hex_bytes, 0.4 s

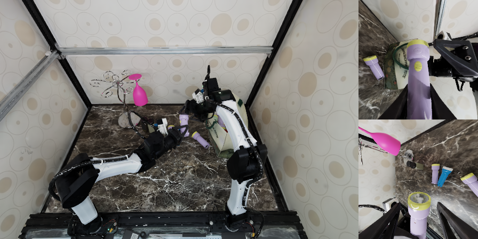R 42 608 536, -65 72 26, 75 65 7, 72. L 34 630 465, 72 4 70, 17 -98 -11, 35. Camera 878, 1 77 64, 100 -1 0

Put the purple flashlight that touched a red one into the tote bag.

7FC8038A67FD80B7ED3E98098098067EC80C80DC95
